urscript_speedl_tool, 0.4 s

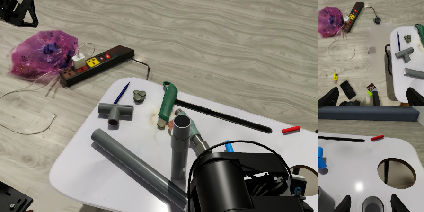R 274 779 421, 20 33 92, 98 1 -22, 55. L -313 509 712, 25 87 44, 88 -2 -47, 95. Camera 817, 0 75 66, 100 0 0

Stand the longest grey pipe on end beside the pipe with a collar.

speedl(in_tool([0.160, -0.121, -0.104, 0.03, -0.55, -0.06]), a=5) # right
rq_move(102) # right
speedl(in_tool([0.000, 0.000, 0.000, 0.00, 0.00, 0.00]), a=5) # left
rq_move(0) # left
